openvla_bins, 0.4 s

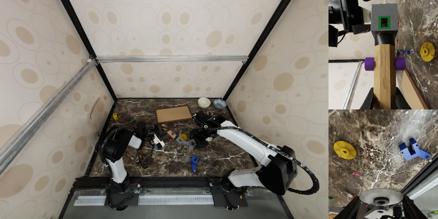R 181 213 673, -29 65 70, 23 76 -60, 60. L 24 144 731, 98 -11 14, -4 64 77, 28. Camera 799, 0 -63 -77

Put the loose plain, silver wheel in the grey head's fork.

128 128 127 127 127 129 147 128 128 128 128 128 128 0
